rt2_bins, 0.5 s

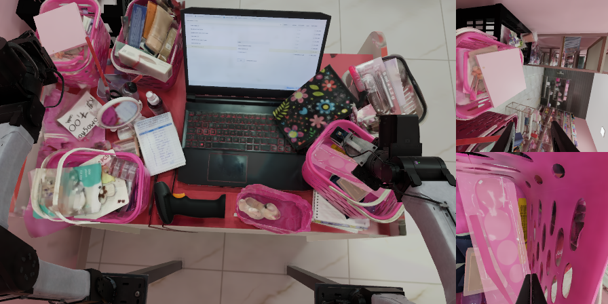R 332 -314 111, 34 -8 -94, 75 -58 33, 3. L 531 446 262, 88 29 -37, 36 10 93, 40. Camera 125 -13 860, 28 4 -96, 4 -100 -3

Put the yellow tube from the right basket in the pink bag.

0 130 128 117 128 129 127 250 128 128 128 128 128 128 146
